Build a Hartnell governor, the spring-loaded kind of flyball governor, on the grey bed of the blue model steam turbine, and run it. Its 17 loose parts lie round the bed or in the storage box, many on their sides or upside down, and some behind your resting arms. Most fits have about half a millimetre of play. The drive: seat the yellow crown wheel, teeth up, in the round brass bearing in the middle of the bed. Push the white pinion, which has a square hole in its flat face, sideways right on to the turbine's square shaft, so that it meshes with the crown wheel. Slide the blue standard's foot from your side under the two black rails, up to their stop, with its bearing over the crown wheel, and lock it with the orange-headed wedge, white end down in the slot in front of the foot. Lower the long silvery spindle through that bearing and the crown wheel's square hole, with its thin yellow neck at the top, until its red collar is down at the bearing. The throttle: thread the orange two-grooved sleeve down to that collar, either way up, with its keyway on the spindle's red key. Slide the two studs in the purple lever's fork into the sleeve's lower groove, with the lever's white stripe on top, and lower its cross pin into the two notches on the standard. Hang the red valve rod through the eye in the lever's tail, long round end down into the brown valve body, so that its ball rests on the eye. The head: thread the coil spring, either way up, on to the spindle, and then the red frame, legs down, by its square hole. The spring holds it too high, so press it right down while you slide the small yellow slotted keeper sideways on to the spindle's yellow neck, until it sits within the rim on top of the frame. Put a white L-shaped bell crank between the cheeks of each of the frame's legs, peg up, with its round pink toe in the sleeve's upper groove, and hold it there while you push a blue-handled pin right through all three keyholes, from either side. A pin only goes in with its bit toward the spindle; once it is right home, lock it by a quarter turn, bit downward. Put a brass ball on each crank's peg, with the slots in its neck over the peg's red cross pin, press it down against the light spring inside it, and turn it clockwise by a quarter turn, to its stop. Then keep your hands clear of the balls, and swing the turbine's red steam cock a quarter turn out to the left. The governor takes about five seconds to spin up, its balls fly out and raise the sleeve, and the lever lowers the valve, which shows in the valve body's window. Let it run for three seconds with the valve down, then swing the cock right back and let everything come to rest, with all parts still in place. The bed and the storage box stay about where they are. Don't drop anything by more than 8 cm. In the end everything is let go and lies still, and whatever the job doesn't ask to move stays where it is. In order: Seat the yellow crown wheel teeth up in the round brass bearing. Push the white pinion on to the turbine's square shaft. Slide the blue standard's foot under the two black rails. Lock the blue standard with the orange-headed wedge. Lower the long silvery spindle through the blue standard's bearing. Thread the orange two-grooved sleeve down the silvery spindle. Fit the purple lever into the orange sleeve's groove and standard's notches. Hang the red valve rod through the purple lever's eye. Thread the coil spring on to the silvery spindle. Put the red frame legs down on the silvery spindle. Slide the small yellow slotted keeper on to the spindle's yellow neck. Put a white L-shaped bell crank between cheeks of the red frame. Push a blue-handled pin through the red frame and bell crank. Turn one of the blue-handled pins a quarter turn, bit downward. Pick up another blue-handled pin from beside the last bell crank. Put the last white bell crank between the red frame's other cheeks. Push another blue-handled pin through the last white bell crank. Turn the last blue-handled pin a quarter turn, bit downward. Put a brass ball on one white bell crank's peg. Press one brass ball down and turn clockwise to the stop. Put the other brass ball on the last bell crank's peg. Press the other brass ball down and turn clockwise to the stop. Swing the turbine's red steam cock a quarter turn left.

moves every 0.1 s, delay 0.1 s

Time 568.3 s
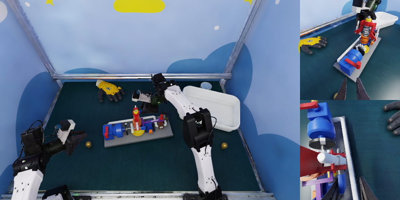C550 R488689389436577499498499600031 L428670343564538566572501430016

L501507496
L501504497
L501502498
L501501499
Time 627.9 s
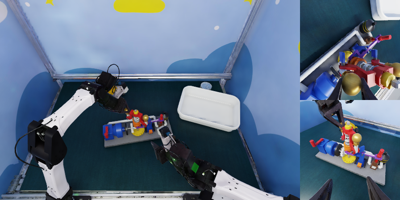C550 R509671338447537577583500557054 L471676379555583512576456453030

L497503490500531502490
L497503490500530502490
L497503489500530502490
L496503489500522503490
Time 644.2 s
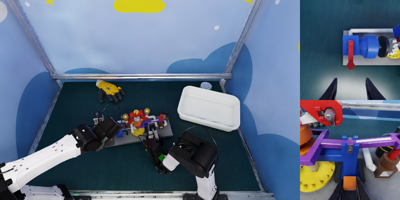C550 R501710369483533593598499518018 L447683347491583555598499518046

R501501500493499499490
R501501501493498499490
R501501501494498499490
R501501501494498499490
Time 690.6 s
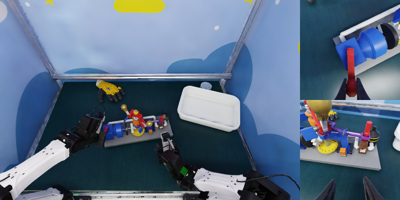C550 R515697346470541586594500533043 L441693353513583554597501476016

L506499500499478498490
L507499500499478498490
L506499501500480498490
L506499501500479498490
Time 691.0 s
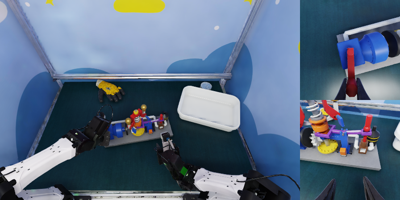C550 R515697346470541586594500533043 L443693353502583555600501495016

L507499501500477498490
L506499501500479498490
L503499501500485499490
L501499501500491499490
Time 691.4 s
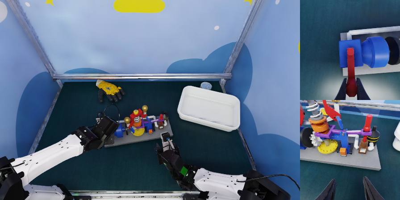C550 R515697346470541586594500533043 L445693353493583555599501512016

L500499501500493499490
L500499501500494499490
L500499501500495499490
L500499501500495499490
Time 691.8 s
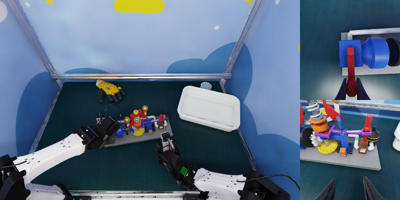C550 R515697346470541586594500533043 L446693353492583555599501514016

L499499501500496499525
L498499501501496499525
L498499501501496499521
L493495502502495501500
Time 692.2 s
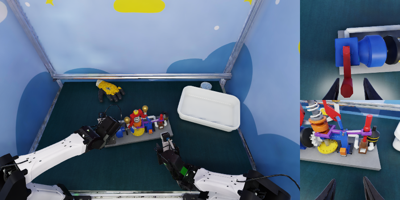C550 R515697346470541586594500533043 L447694353495585553599499512039

L490494502502494502500
L489494502503494502500
L489494502503494503500
L490495502502495503500
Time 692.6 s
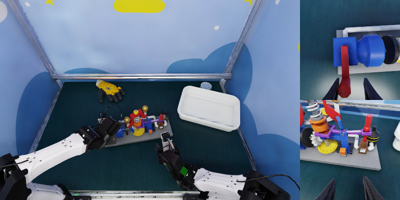C550 R515697346470541586594500533043 L448694353495585553599498513040

L492495502502496502500
L495495502
L498495501
L500496501
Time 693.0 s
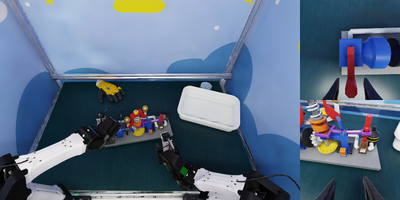C550 R515697346470541586594500533043 L446694353491584554599500517040

L501497501
L501497501
hold
hold
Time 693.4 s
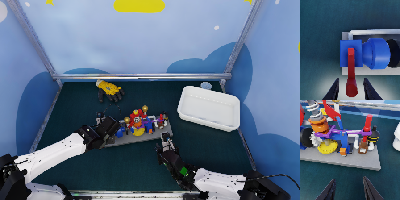C550 R515697346470541586594500533043 L446693353491583554599500517040

hold
hold
hold
L501499498500501500520
L502496496500501500520
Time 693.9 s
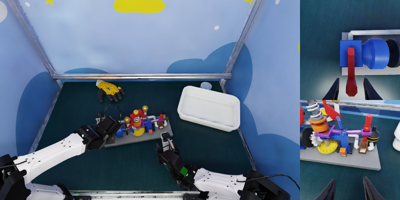C550 R515697346470541586594500533043 L446693353491583555599500517044

L503491493500501500511
L502488490
L503484486
L501482483
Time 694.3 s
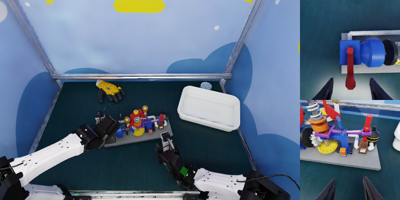C550 R515697346470541586594500533043 L446690352492583555599499516059

L501477479
L499474476
L499471473498499502500
L497471472497498503500
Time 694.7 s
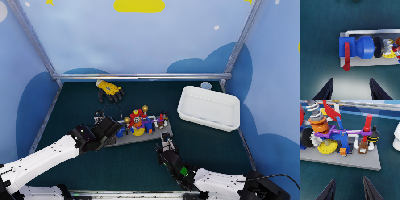C550 R515697346470541586594500533043 L449681347495582557599497515059

L494482479497498504500
L492495486497497504500
L490505492497497504500
L493506495498498504500
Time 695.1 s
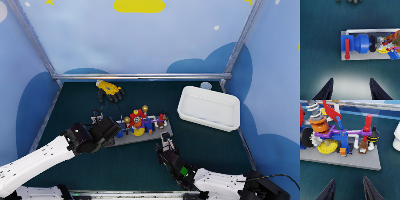C550 R515697346470541586594500533043 L449673342494583556599497515059

L496505496499499503500
L497504497
L498504498
L498504499
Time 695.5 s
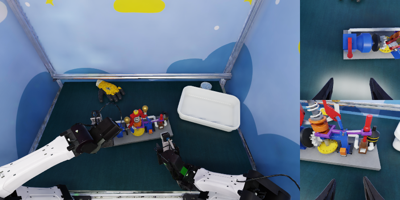C550 R515697346470541586594500533043 L448674341492583555599498517059

L499504499
L500504499
L500504499
L500503499
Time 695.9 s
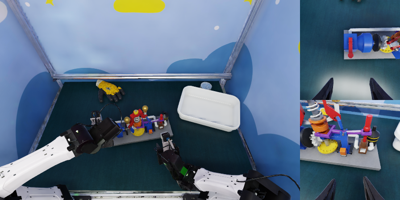C550 R515697346470541586594500533043 L448674341492583555599499517059

L500503500
L500502500
hold
hold
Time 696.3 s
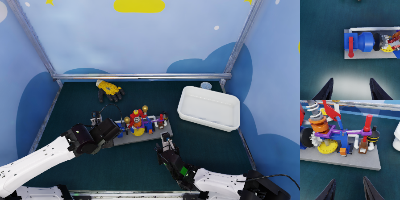C550 R515697346470541586594500533043 L448674341491583555599500517059

hold
hold
hold
hold
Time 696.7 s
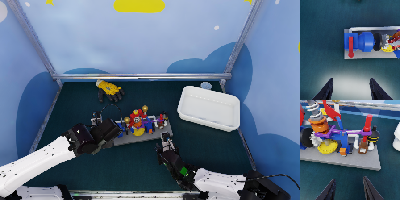C550 R515697346470541586594500533043 L448674341491583555599500517059

hold
hold
hold
hold
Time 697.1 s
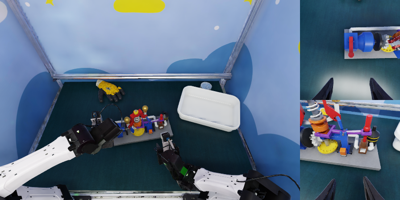C550 R515697346470541586594500533043 L448674341491583555599500517059

hold
hold
hold
hold
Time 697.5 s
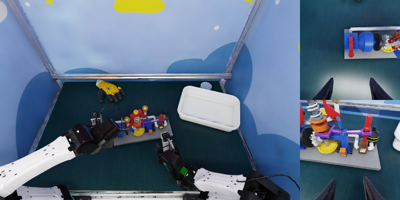C550 R515697346470541586594500533043 L448674341491583555599500517059

done
